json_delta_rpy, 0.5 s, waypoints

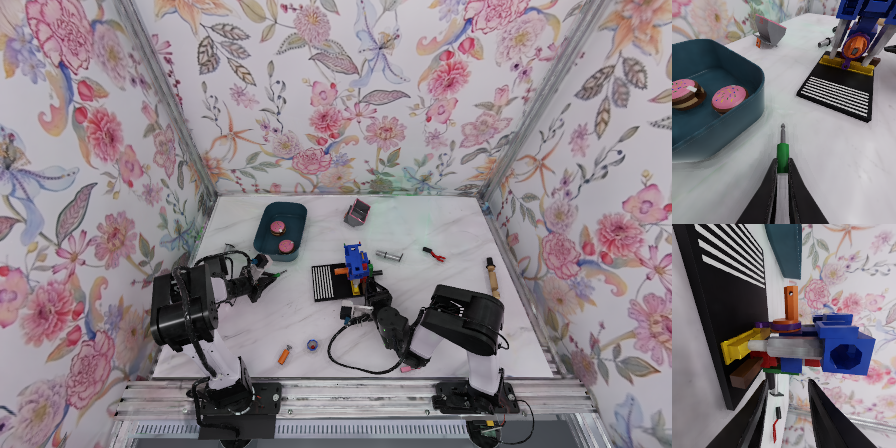R 289 -41 72, 95 27 -18, 20 -1 98, 40. L 335 272 40, 53 -69 -49, -80 -60 -2, 12. Camera -124 71 882, 63 -1 -77, 0 -100 1

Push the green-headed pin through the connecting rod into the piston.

{"right": {"position": {"x": 0.0, "y": 0.0, "z": -0.1}, "grip": 0.44}, "left": {"position": {"x": 13.3, "y": -89.5, "z": 16.4}, "rotation": {"roll": -2.8, "pitch": -2.6, "yaw": -17.3}, "grip": 0.00}}
